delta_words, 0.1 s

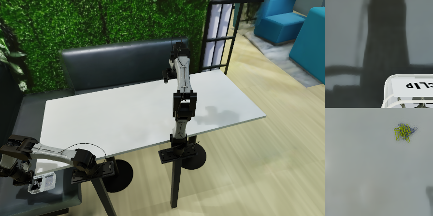R 65 662 932, -11 89 44, 97 1 22, 92. L -817 1201 611, 2 99 16, 96 -6 26, 2. Camera 963, 0 68 73, 100 0 0

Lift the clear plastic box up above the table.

R right 0 tipaway 0 open 1 L left 34 up 104 near 14 ccw 1 tipleft 5 close 2
